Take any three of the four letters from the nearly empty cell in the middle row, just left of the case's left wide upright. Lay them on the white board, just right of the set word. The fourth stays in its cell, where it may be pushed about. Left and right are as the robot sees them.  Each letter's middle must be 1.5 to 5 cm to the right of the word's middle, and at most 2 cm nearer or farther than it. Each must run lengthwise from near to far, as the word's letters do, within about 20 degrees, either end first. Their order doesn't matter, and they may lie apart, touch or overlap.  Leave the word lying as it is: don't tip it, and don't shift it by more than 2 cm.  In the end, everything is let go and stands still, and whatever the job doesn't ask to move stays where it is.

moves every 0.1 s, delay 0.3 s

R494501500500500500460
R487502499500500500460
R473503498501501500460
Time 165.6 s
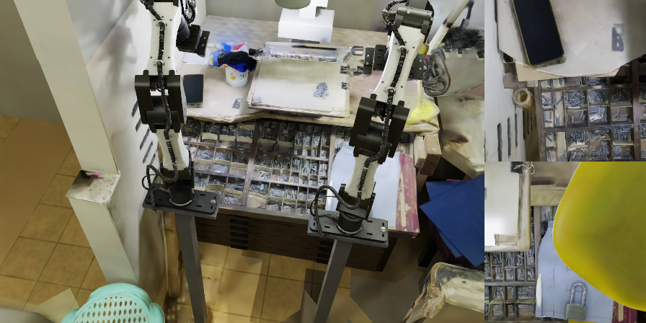C548 R591683488507588547599500484094 L459681513510588547598500478094

R464501496502503499460
R459499494504505498462
R461498494505507498481
R464500495505509498500
R467504497505510498500
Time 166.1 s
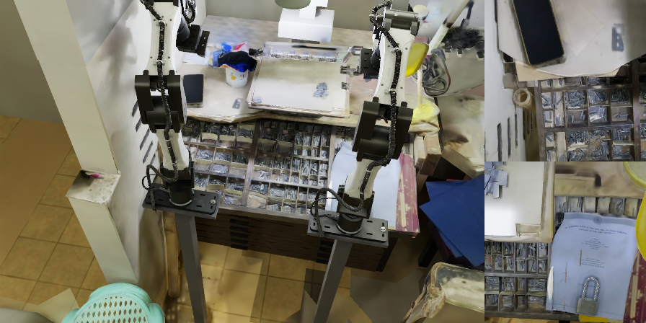C548 R578687488504590544599501490011 L459681513510588547598500478094

R468507499505510499500
R470509499506511499500
R482503501506511499500
R482504501507510499500
R479507502507509499500
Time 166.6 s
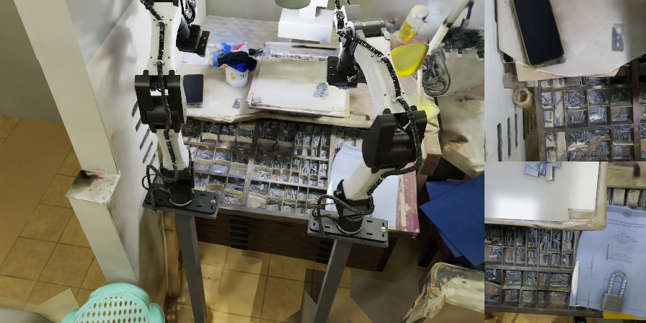C548 R560692486506590544599498490006 L459681513510588547598500478094

R471514501506507499500
R479509502506507500500
R481510505506508500500
R478514507506508500500
R470521506505506499500
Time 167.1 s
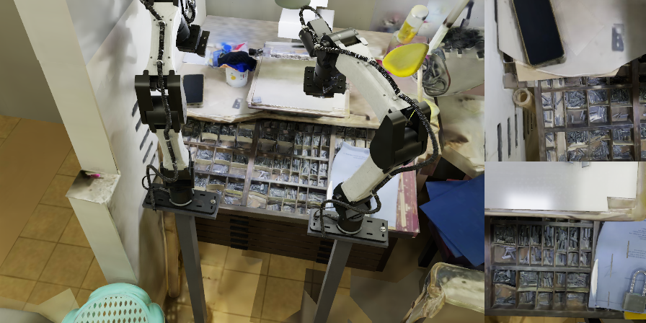C548 R547698484508589546599498488006 L459681513510588547598500478094

R478516506505506499500
R479516507505506499500
R478517507506506500500
R472523506505505499500
R479518505504505499500
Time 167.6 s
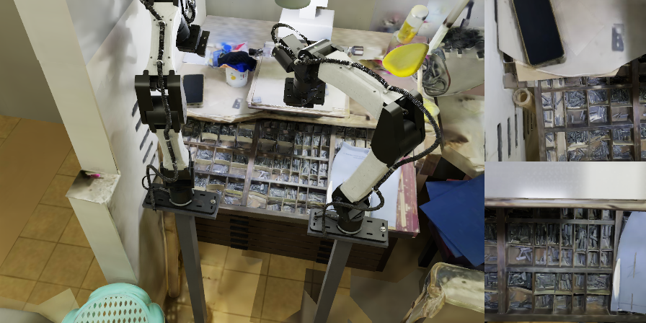C548 R537705484509588547599498485006 L459681513510588547598500478094

R480518506505505500500
R479520506505505500500
R474527505504504499500
R480521505504504499500
R481522506504504499500
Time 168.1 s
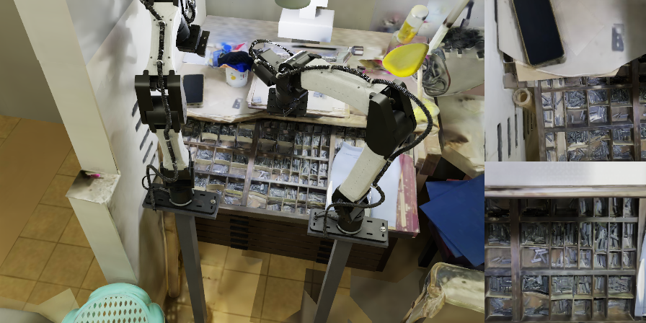C548 R527715485509587549599498484006 L459681513510588547598500478094

R481523506504504500500
R477530505503503499500
R483525504503503499500
R484525505503503499500
R484526506503503500500
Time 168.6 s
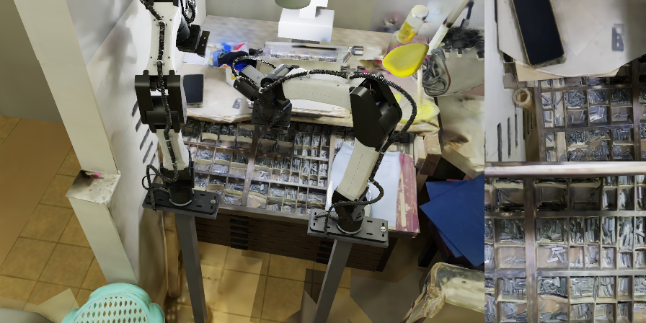C548 R517726485510587548599498484006 L459681513510588547598500478094

R480534505502502499500
R486528503502502498500
R486528503501502499500
R485529504
R482537504500502500500
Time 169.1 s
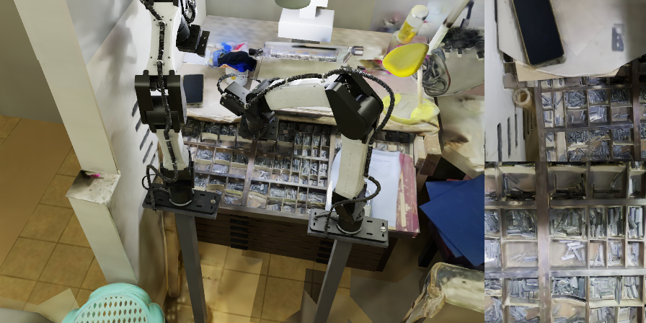C548 R509739485511588547599497483006 L459681513510588547598500478094

R487531502
R487531503499502500500
R486531503498502501500
R485536503497501501500
R487529502497501500500
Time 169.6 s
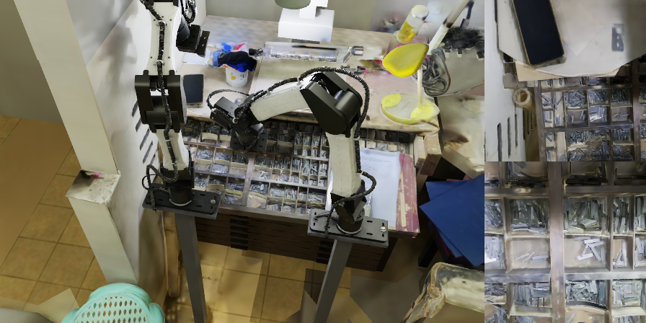C548 R504750487511588546598497482006 L459681513510588547598500478094

R487522503498501502500
R488516504498501502500
R487515504
R489514504498501502500
R491511504
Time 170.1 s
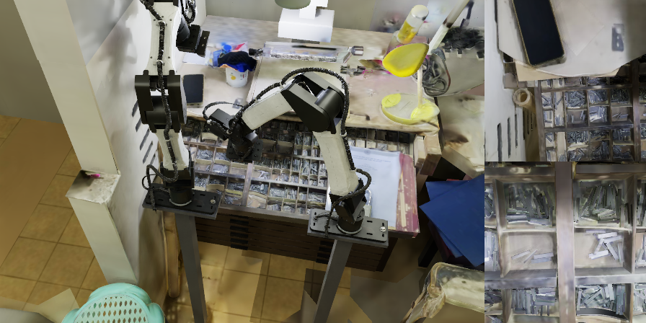C548 R501763487511590542598496482006 L459681513510588547598500478094

R492507504
R493506505
R493506505499501500500
R494508504
R494508504
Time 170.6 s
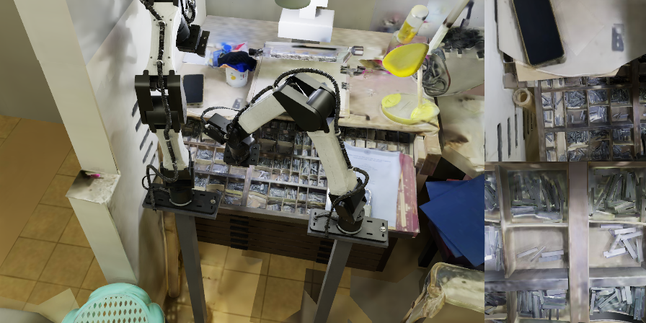C548 R498768487510591540598497482006 L459681513510588547598500478094

R496506503
R497503503
R497501503
R498500503
R498500503
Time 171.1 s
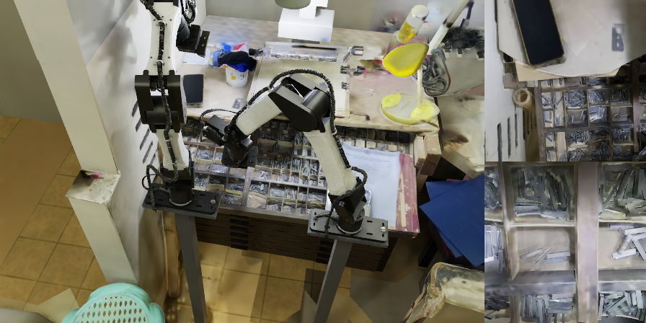C548 R497770488510591539598497482006 L459681513510588547598500478094

R498500503
R498500502
R498500502
R498500502
R498500503
R498500503
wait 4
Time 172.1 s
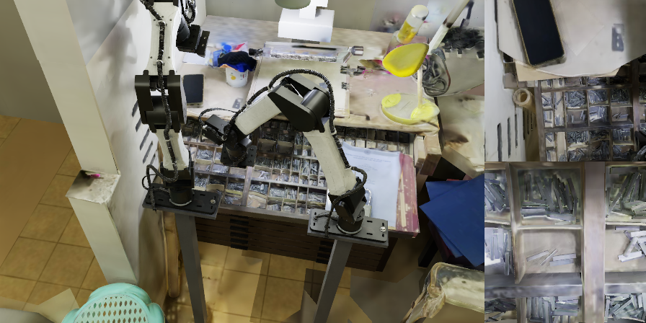C548 R496770488509591540598498482006 L459681513510588547598500478094

hold
R502500499
R503500499
R503500498
R503500499
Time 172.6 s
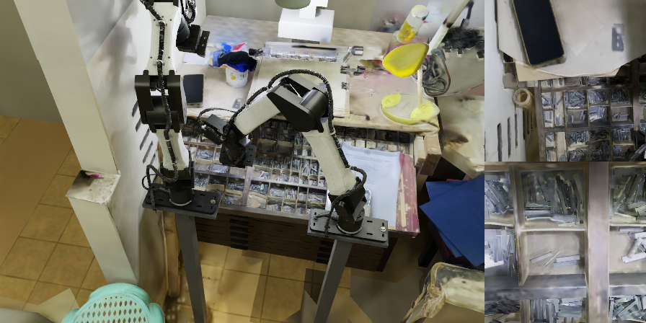C548 R495770489509591540598499482006 L459681513510588547598500478094

R503501499
R503501499
R503500499
R503500499
R503501499
R503501499
R503501499498498499500
R502501499498495498500
R502502499497490497500
R502503500496485495500
R502503501495480494500
R502504502494476493500
R501505503493472493500
R500505503493470493500
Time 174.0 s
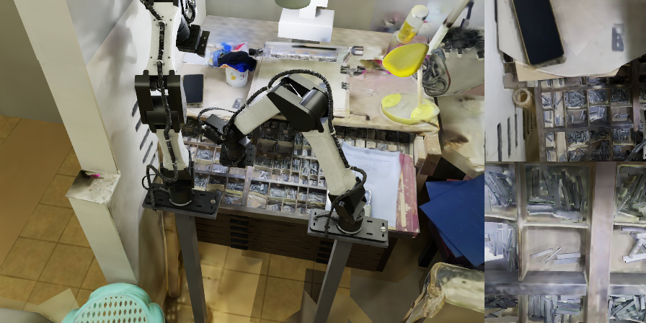C548 R495770488508592538599496491006 L459681513510588547598500478094

R499505503493469493500
R497504503494469493500
R496504504494468494500
R497504503493468494500
R498504503493468493500
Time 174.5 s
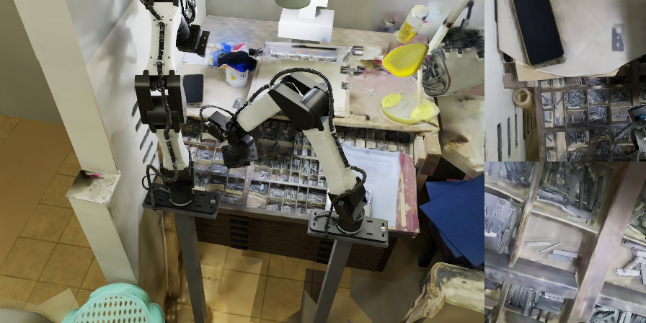C548 R496772489505594532597487522006 L459681513510588547598500478094

R499504502493468493500
R500505501492468493500
R501505500492468492500
R502506500492468492500
R502506499491468492500
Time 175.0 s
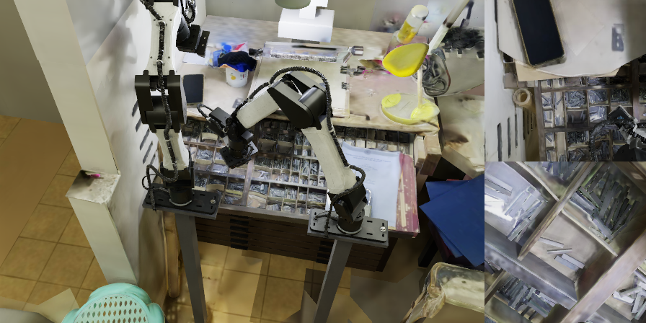C548 R494773491502596527582483555006 L459681513510588547598500478094

R502506499491468493500
R502506499491468493500
R503506499491468493500
R503507498490468492500
R504508498489469493500
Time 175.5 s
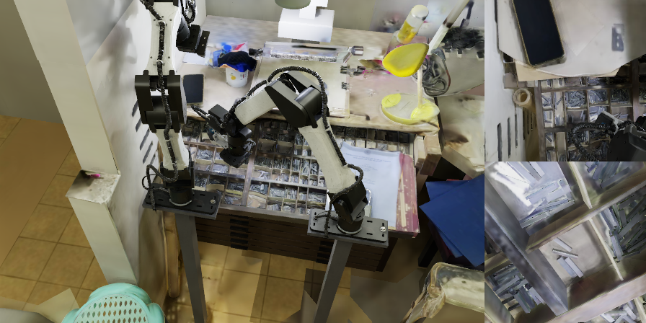C548 R494775493502598520557483580006 L459681513510588547598500478094

R505509498489470493500
R506510497489474494500
R506511497489478495500
R506510496490483496500
R506509496491488497500
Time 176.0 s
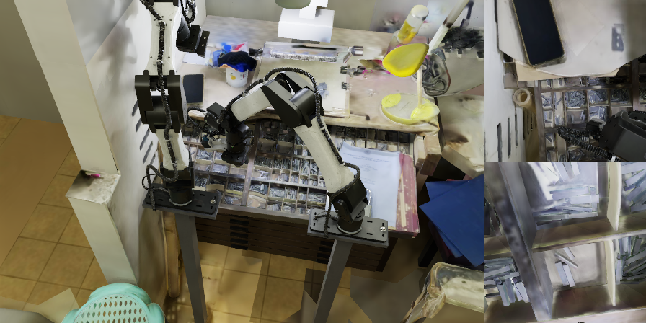C548 R494778495505599513526486596006 L459681513510588547598500478094

R507509496491492498500
R506509496492495499500
R506510496492496500500
R505507495493497500500
R504504495494497500500
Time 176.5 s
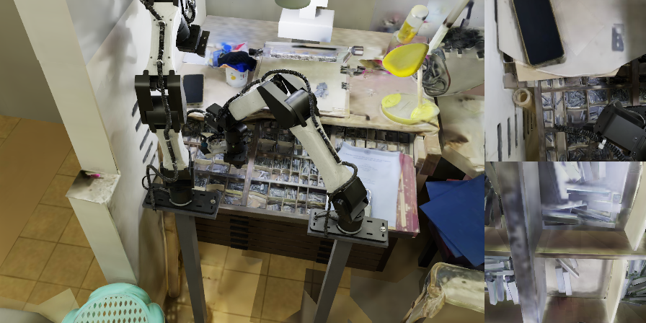C548 R494781496508599507514492599006 L459681513510588547598500478094

R503501495495497500500
R503501495496498500500
R503501495496498500500
R504502495496498500500
R504502494496498500500
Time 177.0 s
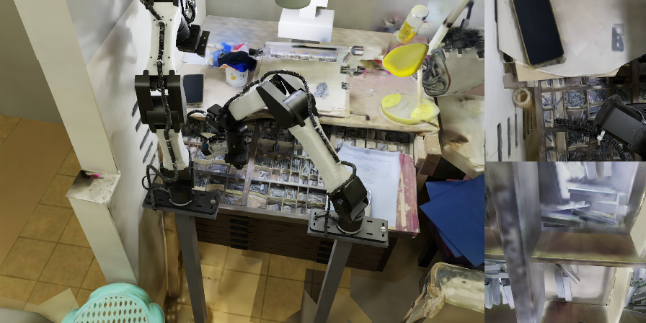C548 R495783496508600505513494599006 L459681513510588547598500478094

R504502495496498500500
R504502494496498500500
R504502494496498500500
R504502495496498500500
R504502495496498500500
R504502494496498500500
R504502494496498500500
R504502494496498500500
R504502495496498500500
R504502495496498500500
R504502495496498500500
R504502495496499500500
R504502495496499500500
R504502495497499500500
R504502496497499499500
R504502496497499499500
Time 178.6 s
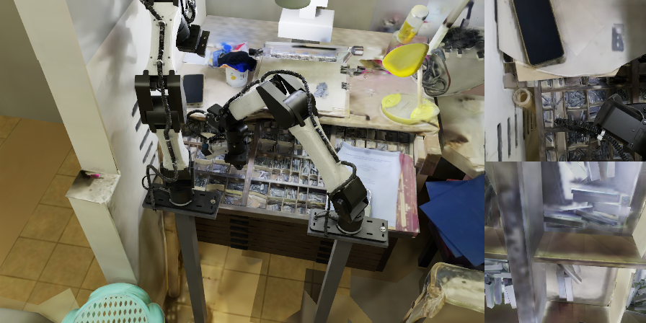C548 R495783495507600504513495599006 L459681513510588547598500478094

R504502496497499499500
R504502496497499500500
R503501497497499500500
R503501497
R503501497
R502501497
R502501497
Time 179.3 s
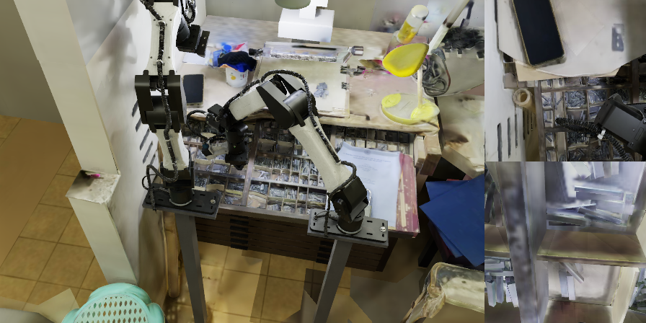C548 R495783495508600503512496599006 L459681513510588547598500478094

R503504497
R503507497497499499500
R504513497496499498500
R504517498496498498500
R504517498496498498500
R504516498496499498500
R503512499497499499500
R502510499497499499500
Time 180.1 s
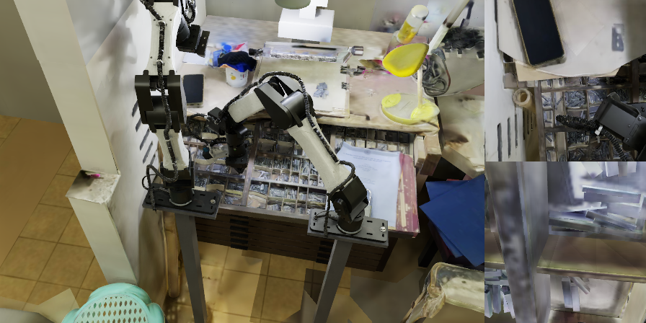C548 R496788494510599500512499599006 L459681513510588547598500478094

R504511498497499499500
R505513499498499498500
R504510503500499499500
R503508508502499499500
R504508509
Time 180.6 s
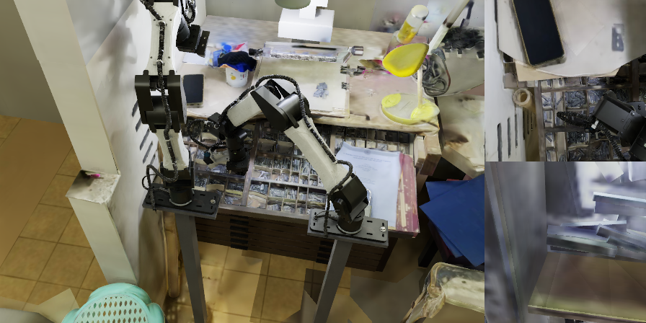C548 R497792494512599498512500599006 L459681513510588547598500478094

R504508511
R504508512503499501500
R505508514503499501500
R505508514503499501500
R506507515503500501500
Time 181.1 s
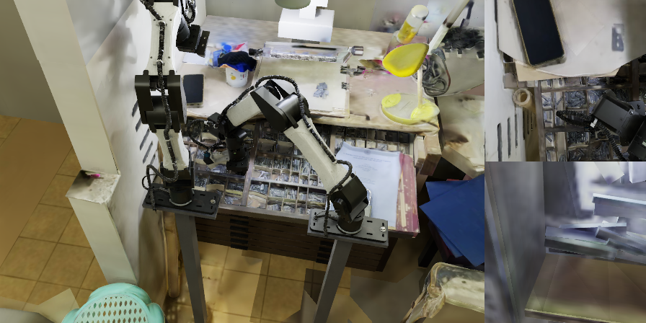C548 R497792495513599498511501599005 L459681513510588547598500478094

R504506514503500501500
R503503512503500501500
R500482504504499503500
R498462499505499505500
R497457496511498505507
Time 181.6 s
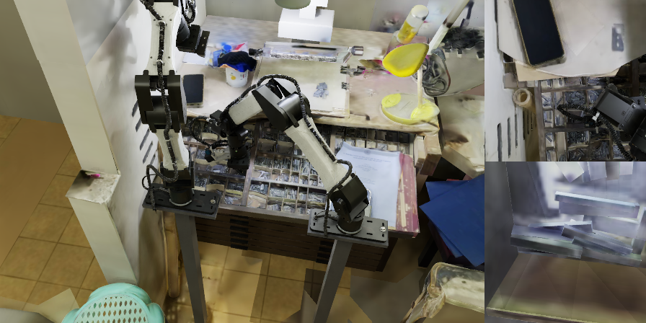C548 R497792497511599499511500599005 L459681513510588547598500478094

R496454494515498504507
R493458496521498504505
R488463495525497504500
R487474500524498504500
R486481508521499505500
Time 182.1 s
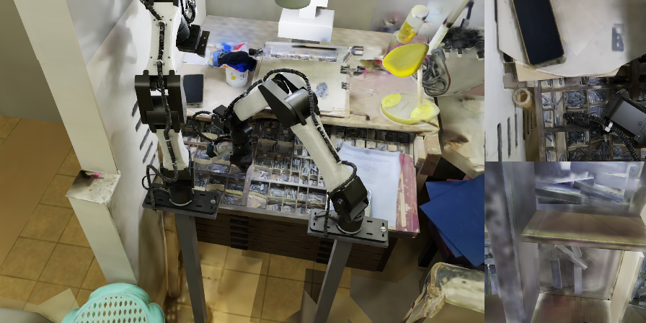C548 R499783495509599506509493599012 L459681513510588547598500478094

R488490517514501505500
R492495518508502505500
R494498516504502504500
R494501514502501503500
R495504513501501503500
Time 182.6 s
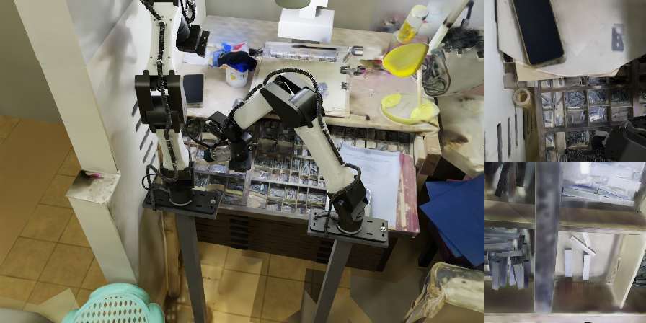C548 R497780492508597521505478598012 L459681513510588547598500478094

R496504509
R497505506499500502500
R495505507
R496506508498499502500
R497504506
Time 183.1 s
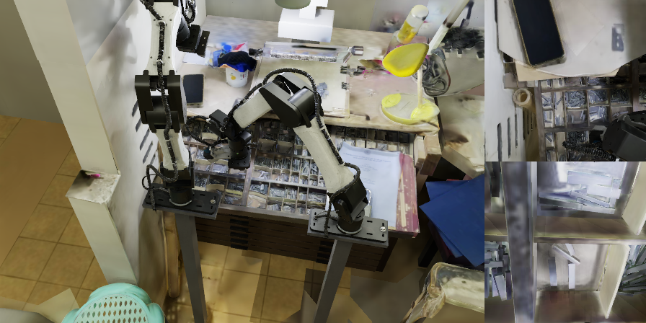C548 R497782495508597521507478597012 L459681513510588547598500478094

R498502504
hold
hold
hold
R499503501
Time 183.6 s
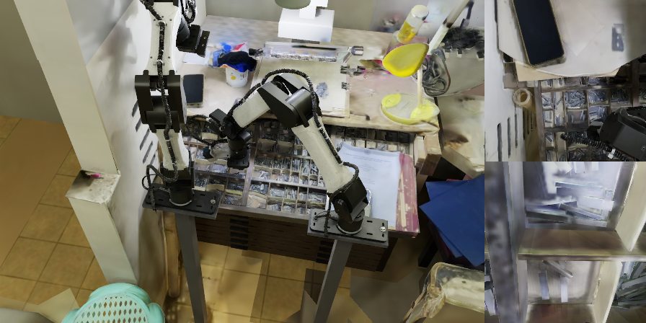C548 R496783497507598520507479598012 L459681513510588547598500478094

R500505502
R500506503
R499508503499500500500
R498508504
R498507504
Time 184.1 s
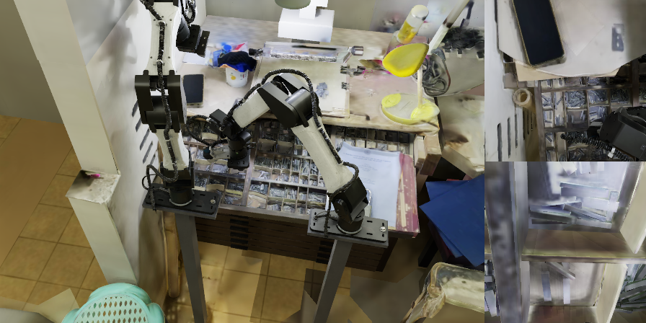C548 R496784497507598519506481598012 L459681513510588547598500478094

R500507503500500500500
R499507504
R498507505500500500500
R499508505
R499508505500500500500
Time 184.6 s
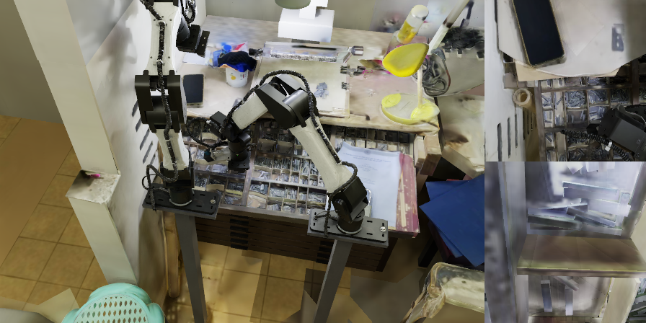C548 R497787497508598517506482598012 L459681513510588547598500478094

R500507503
R499506504
R499504503
R498504504500500500500
R499505504
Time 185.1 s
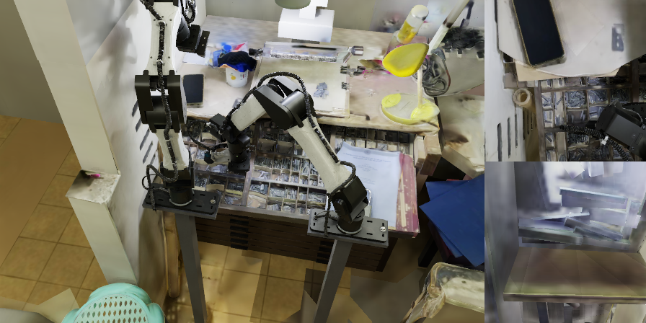C548 R497790498509598516506483598012 L459681513510588547598500478094

R499505503
R501504501
R501504501
R501504502
R501504502
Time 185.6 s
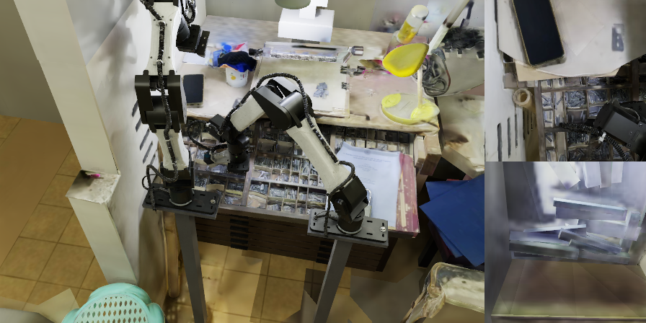C548 R496792498510598516506483598012 L459681513510588547598500478094

R501505502
R501506502
R501507502500500499500
R500500500500500500500
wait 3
R500500500500500500495
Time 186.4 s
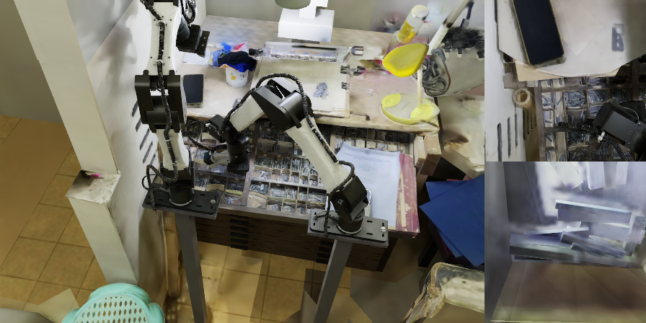C548 R496792498510598515506484599012 L459681513510588547598500478094

R500500500500500500495
R500500500500500500495
R500500500500500500495
hold
hold
hold
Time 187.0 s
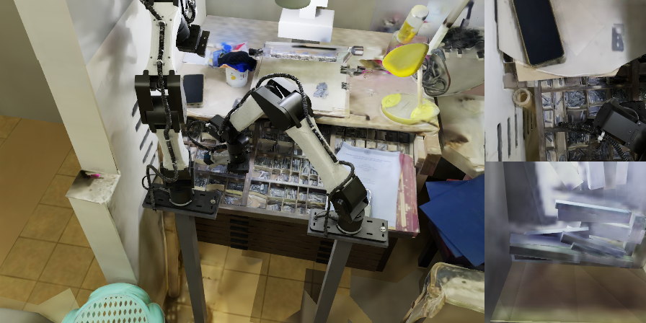C548 R496792498510598515506484599003 L459681513510588547598500478094

hold
R500500500500500500508
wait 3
R499490499501500501500
R499480497502499503500
R499471496504499504500
R498462495505499505500
R496451491511500505500
R493446489517501505500
R498439485517509505500
R502436486516517505500
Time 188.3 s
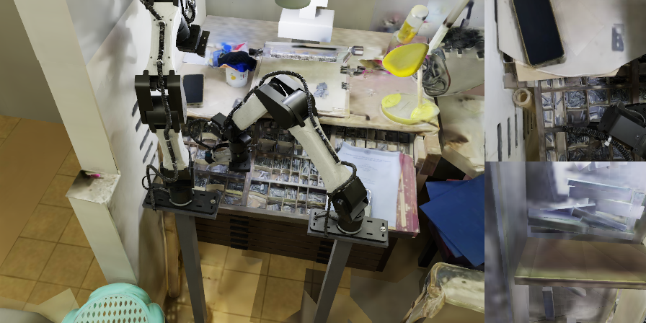C548 R497786497506598517507483598003 L459681513510588547598500478094

R505439492511525507500
R512444492506529507500
R517451490502530507500
R519455489500531506500
R519455491500531507500
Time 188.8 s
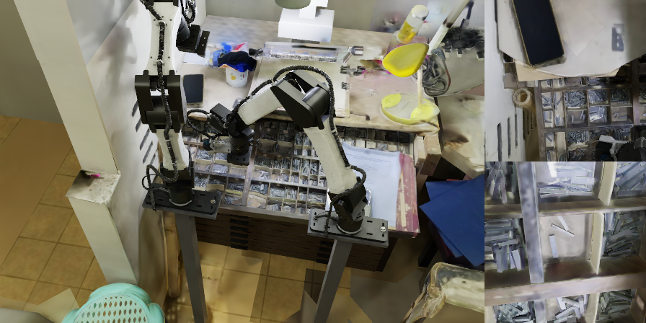C548 R497766491503596529523471593003 L459681513510588547598500478094

R517455492501531508500
R515453497502531510500
R513452500503532511500
R512452501504532512500
R513454501504532511500
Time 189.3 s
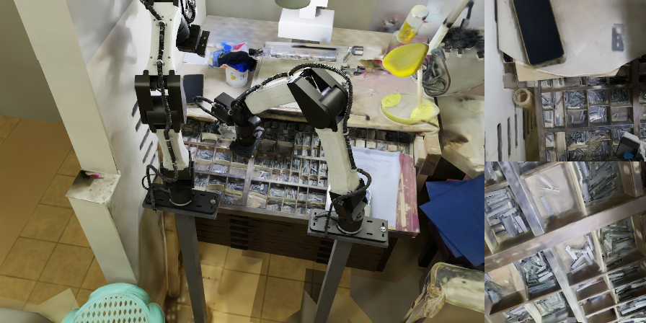C548 R503755487508597525553475581003 L459681513510588547598500478094

R514455501505531511500
R514456502505531511500
R514456502506531511500
R514456503507531511500
R514456504507531511500
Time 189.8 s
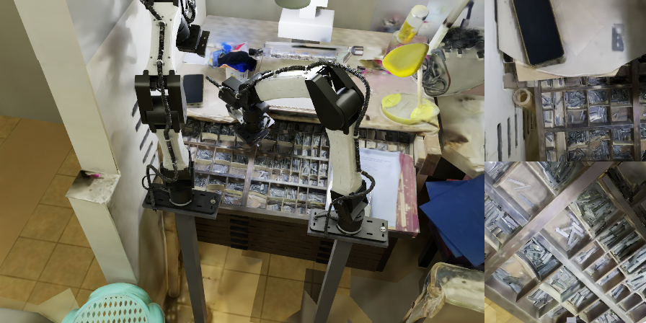C548 R508743488507597525580480556003 L459681513510588547598500478094

R515456505508531511500
R514456506509531510500
R514456506509531510500
R513455509511531509500
R514455511512532509500
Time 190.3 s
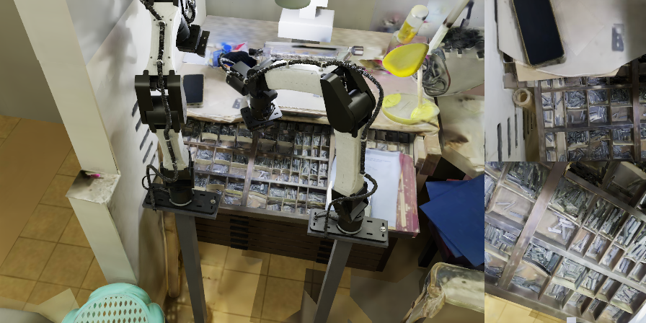C548 R512732489506596526596487525003 L459681513510588547598500478094

R504459520516528507500
R495464525518523505500
R493472524517517503500
R497487525514511500500
R500498523510507498500
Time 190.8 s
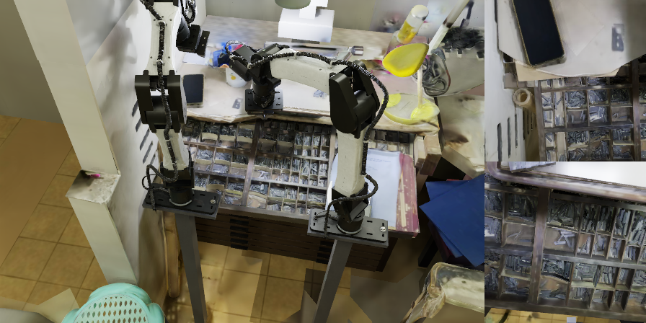C548 R512720494506594534600496493003 L459681513510588547598500478094

R500499524510504498500
R499497525510503500500
R498493524511503501500
R500492522510503501500
R501493520509502500500
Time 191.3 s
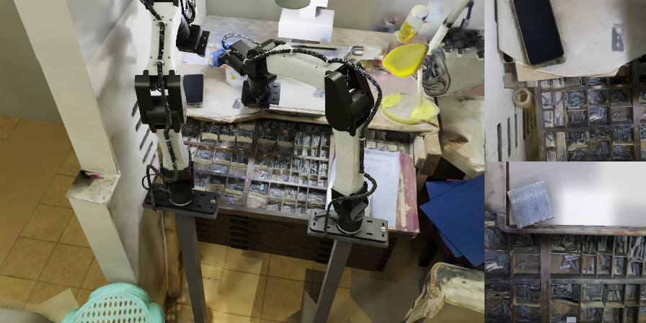C548 R512720499510591539599495486003 L459681513510588547598500478094

R501494519509501500500
R502495520508501499500
R503496520508501499500
R503497518507501499500
R502495515507501499500
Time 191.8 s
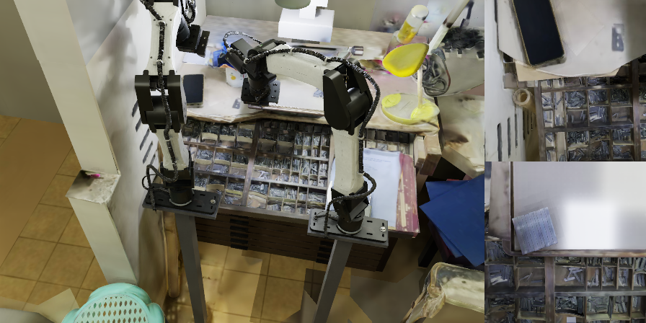C548 R512720503509590542599497484003 L459681513510588547598500478094

R501494512507501499500
R500494511507501499500
R501494510507501499500
R501494510507501499500
R501494510506501499500
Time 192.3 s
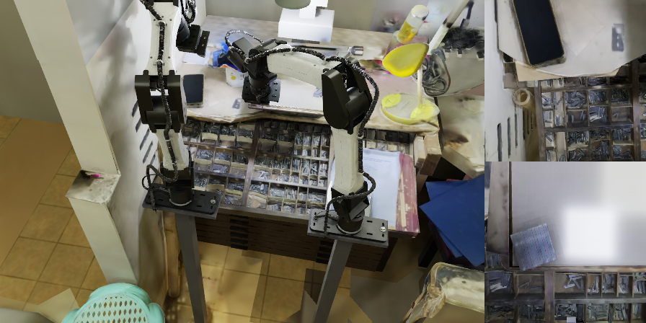C548 R512721505509590543599497484003 L459681513510588547598500478094

R501495509506501499500
R501495509506501499500
R501495509506501499500
R501494509506501499500
R501495509506501499500
R501495508505501499500
R501496507505501499500
R501496506504501500500
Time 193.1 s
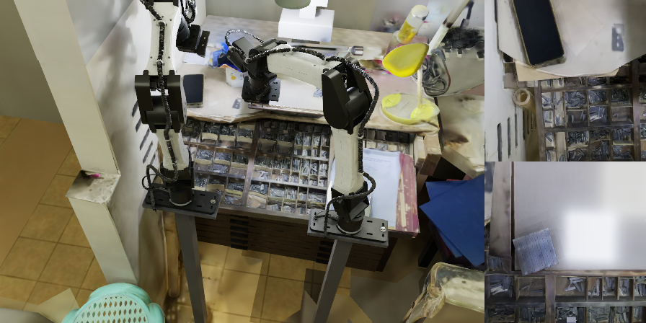C548 R512720506510589544599497484003 L459681513510588547598500478094

R501496506504501500500
R501496506504501500500
R501496505504501500500
R501496505504501500500
R501497505504501499500
R501497505504501499500
R501497505504501499500
R501497505504501500500
R501497505504501500500
R501497504503501500500
R502498503
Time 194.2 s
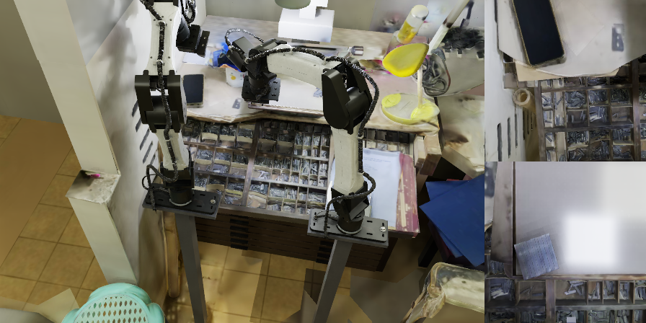C548 R512720506510588546599497484003 L459681513510588547598500478094

R502498502
R502498502
R503499505503499499500
R503500508504498499500
R504501509504497499500
R505500510505497499500
R505499511506496500500
R504497511506496500500
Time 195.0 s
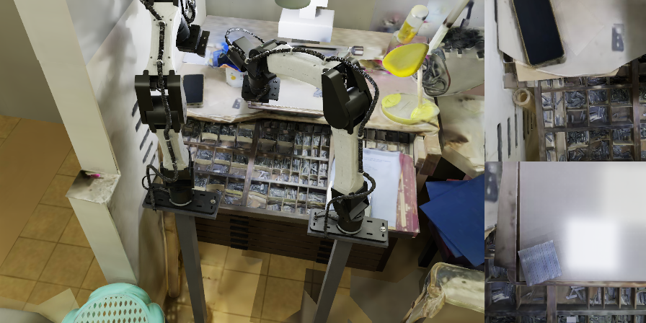C548 R512721508509588547599497485003 L459681513510588547598500478094

R504495511506496501500
R503491512507496502500
R502491510507496502500
R502491510507495502500
R502489510508495503500
